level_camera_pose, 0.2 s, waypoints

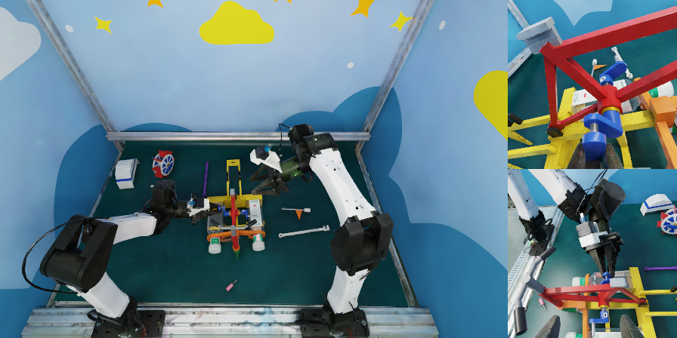R 7 586 412, -87 48 -14, -8 14 99, 48. L -123 745 419, 95 26 17, 8 33 -94, 15. Camera 871, 0 78 63, 100 0 0
R502646353413548486492514599048 L469686355595526517508533406015

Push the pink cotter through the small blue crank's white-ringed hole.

R496642345420558486486504599044 L469686355595526518508533406000
